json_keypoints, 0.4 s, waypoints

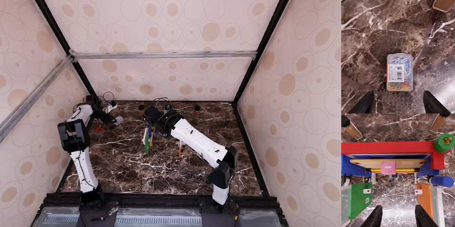R 297 -37 253, 52 -2 -85, -10 -99 -4, 45. L 515 369 68, 38 -33 -86, -66 -76 0, 70. Camera -121 -72 885, 64 2 -77, 2 -100 -1
{"right": {"points": [234.5, -35.5, 355.7, 300.4, -5.0, 254.7, 294.1, -69.9, 252.1]}, "left": {"points": [469.4, 408.5, 171.9, 485.8, 334.6, 68.5, 544.8, 402.6, 68.4]}}

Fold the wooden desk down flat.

{"right": {"points": [273.0, -14.2, 334.4, 335.9, 13.9, 230.9, 330.6, -51.5, 230.7]}, "left": {"points": [479.8, 400.5, 135.9, 497.1, 324.3, 34.2, 557.2, 392.4, 34.0]}}
